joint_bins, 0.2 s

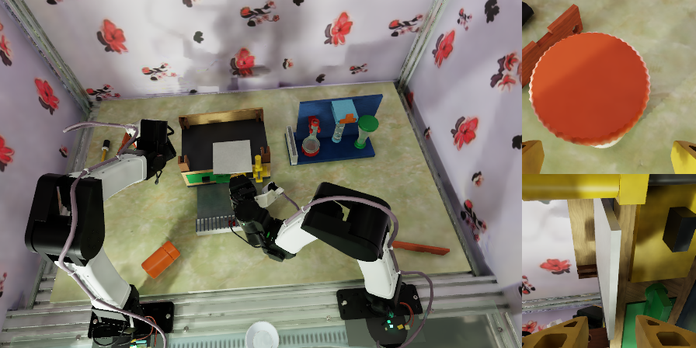R joints 61 114 42 61 44 98, 320 33 99, 95 27 -15, -15 -4 -99, 25. L joints -13 103 61 -8 -28 -29, 451 290 81, 65 35 -68, 47 -88 0, 73. Camera -117 -19 841, 52 -2 -85, -7 -100 -2

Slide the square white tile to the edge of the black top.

128 128 128 128 128 128 70 128 128 129 126 128 127 203
